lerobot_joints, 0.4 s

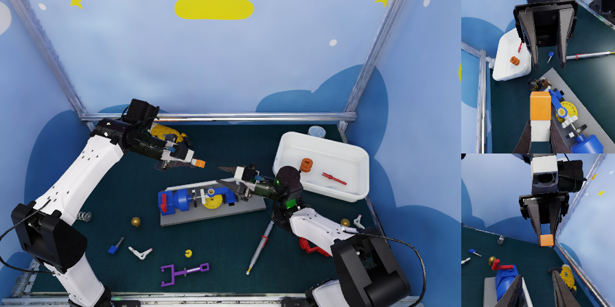R joints 23 82 38 53 -51 -18, 297 -37 275, 27 96 9, 87 -28 40, 31. L joints -20 102 105 -64 50 90, 336 47 287, 3 -82 -57, -82 30 -49, 18. Camera -125 -58 883, 64 -1 -77, -1 -100 0
{"right_j1.pos": 23.3, "right_j2.pos": 82.1, "right_j3.pos": 37.6, "right_j4.pos": 52.9, "right_j5.pos": -51.3, "right_j6.pos": -17.8, "right_grip.pos": 32, "left_j1.pos": -19.6, "left_j2.pos": 101.9, "left_j3.pos": 104.9, "left_j4.pos": -64.1, "left_j5.pos": 50.3, "left_j6.pos": 90.0, "left_grip.pos": 19}

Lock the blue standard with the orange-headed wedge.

{"right_j1.pos": 23.8, "right_j2.pos": 83.0, "right_j3.pos": 38.9, "right_j4.pos": 52.4, "right_j5.pos": -49.8, "right_j6.pos": -18.2, "right_grip.pos": 33, "left_j1.pos": -19.0, "left_j2.pos": 104.3, "left_j3.pos": 104.5, "left_j4.pos": -65.8, "left_j5.pos": 54.0, "left_j6.pos": 89.3, "left_grip.pos": 0}
